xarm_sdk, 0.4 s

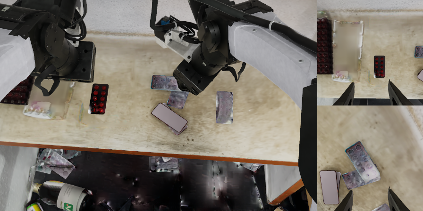R 376 -27 53, 17 26 -95, 83 -55 0, 50. L 338 192 121, 36 1 -93, 1 -100 -1, 50. Camera 1 3 700, 43 4 -90, 8 -100 -1
right.set_servo_cartesian([375.7, -27.4, 52.9, -179.8, -17.8, 56.4])
right.set_gripper_position(465)
left.set_servo_cartesian([337.5, 192.1, 121.2, -179.3, -21.1, 0.1])
left.set_gripper_position(462)

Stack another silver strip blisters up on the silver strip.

right.set_servo_cartesian([382.7, 4.2, 49.9, -179.6, -19.9, 74.2])
right.set_gripper_position(466)
left.set_servo_cartesian([337.7, 192.0, 121.3, -179.4, -21.1, 0.2])
left.set_gripper_position(463)
